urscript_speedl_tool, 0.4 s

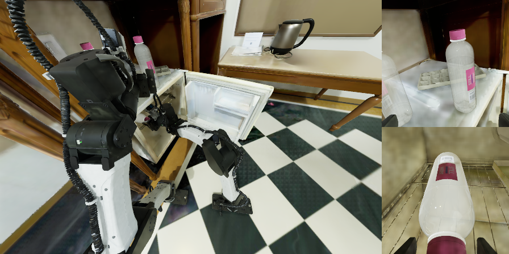R -285 431 451, -93 17 31, 32 2 95, 55. L -192 125 346, -22 -6 97, 96 14 23, 94. Camera 722, -4 75 66, 100 6 0

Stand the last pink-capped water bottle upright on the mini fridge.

speedl(in_tool([0.003, -0.001, -0.001, 0.00, 0.00, 0.00]), a=5) # right
rq_move(108) # right
speedl(in_tool([-0.002, 0.001, 0.004, 0.00, -0.01, 0.00]), a=5) # left
rq_move(1) # left
